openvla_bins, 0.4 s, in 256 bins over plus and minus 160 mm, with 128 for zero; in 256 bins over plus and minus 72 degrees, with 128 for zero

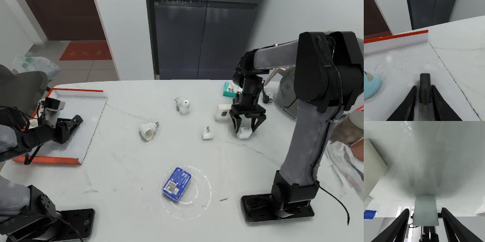R 235 30 652, 1 89 45, 99 -5 9, 63. L -408 7 651, 29 -32 90, 93 30 -20, 30. Camera 563, 4 -61 -79

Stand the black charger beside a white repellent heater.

128 128 128 128 128 128 198 128 127 127 128 128 128 28
